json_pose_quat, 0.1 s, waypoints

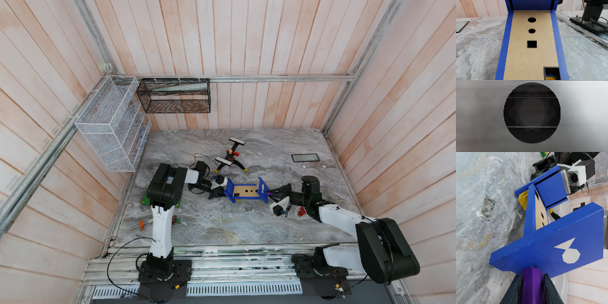R 275 -140 89, 43 78 -45, 51 20 84, 23. L 320 49 20, -20 -93 -32, -98 21 1, 20. Camera -117 59 880, 63 -1 -78, -2 -100 0
{"right": {"position": [0.275, -0.140, 0.089], "rotation": [0.039, 0.357, 0.773, 0.523], "gripper": 0.023}, "left": {"position": [0.320, 0.049, 0.020], "rotation": [0.457, 0.513, -0.629, 0.364], "gripper": 0.020}}

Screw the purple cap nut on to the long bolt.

{"right": {"position": [0.274, -0.138, 0.090], "rotation": [-0.007, 0.401, 0.760, 0.511], "gripper": 0.008}, "left": {"position": [0.318, 0.047, 0.020], "rotation": [0.456, 0.512, -0.631, 0.363], "gripper": 0.006}}
